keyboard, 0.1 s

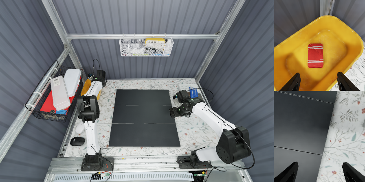R 290 766 406, -5 97 25, 98 0 19, 77. L -355 779 671, -55 71 43, 63 2 78, 65. Camera 887, 0 78 63, 100 -1 0

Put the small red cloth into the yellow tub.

L> f1
